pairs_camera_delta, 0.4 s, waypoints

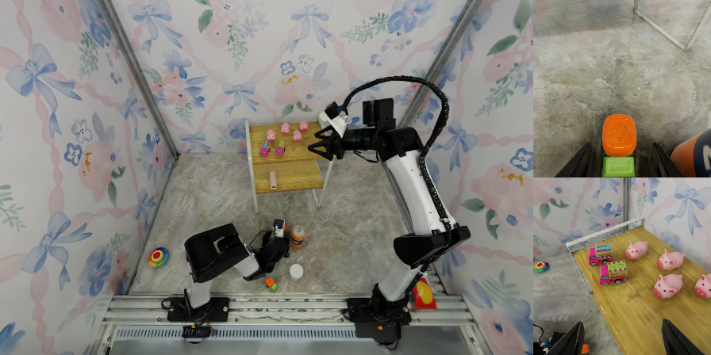R 152 -111 687, -82 -5 57, 44 -69 57, 65. L 61 230 913, 34 -37 87, 94 20 -28, 49. Camera 878, 0 -63 -78

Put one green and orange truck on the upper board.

R: position x=+0 y=-1 z=-1 rotation rx=+0.0 ry=-0.2 rz=+0.0 grip=+1 | L: position x=-4 y=+0 z=+1 rotation rx=+0.0 ry=-0.3 rz=+0.3 grip=-43
